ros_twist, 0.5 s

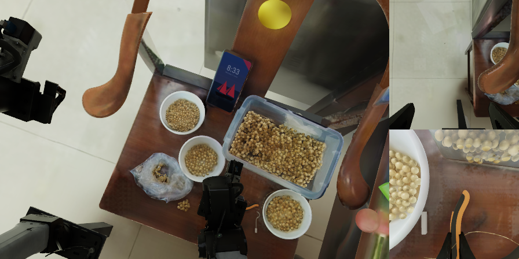R 237 -132 14, 46 3 -89, 5 -100 -1, 10. L 276 260 307, 49 0 -87, 0 -100 0, 92. Camera 165 -81 871, 23 8 -97, 34 -94 0

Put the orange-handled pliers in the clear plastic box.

right_twist: {linear: {x: 0.013, y: 0.003, z: 0.036}, angular: {x: 0.01, y: -0.07, z: -0.02}}
right_gripper: {position: 0.002}
left_twist: {linear: {x: 0.000, y: 0.000, z: 0.000}, angular: {x: 0.00, y: 0.00, z: 0.00}}
left_gripper: {position: 0.092}
